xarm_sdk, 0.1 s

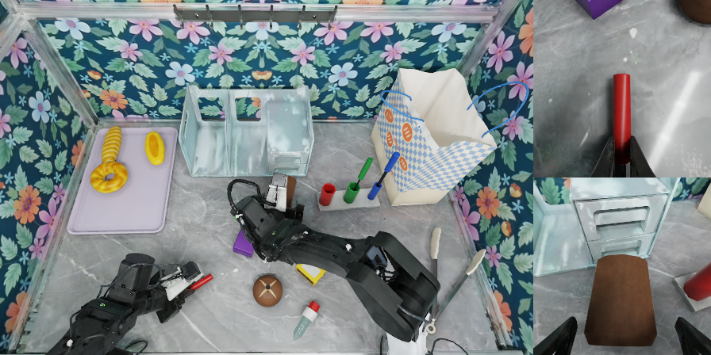R 399 -49 85, 83 -21 -52, -22 -97 4, 92. L 180 182 22, 34 -53 -78, -85 -52 -2, 14. Camera -5 -2 853, 53 -1 -85, 0 -100 1
right.set_servo_cartesian([398.8, -49.2, 85.1, 175.4, -58.5, -8.8])
right.set_gripper_position(841)
left.set_servo_cartesian([179.8, 182.4, 22.2, -178.5, -38.9, -59.3])
left.set_gripper_position(131)

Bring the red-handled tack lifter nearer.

right.set_servo_cartesian([400.9, -46.5, 76.8, 179.9, -59.9, -14.3])
right.set_gripper_position(849)
left.set_servo_cartesian([176.1, 179.9, 20.3, -179.2, -39.5, -59.4])
left.set_gripper_position(0)
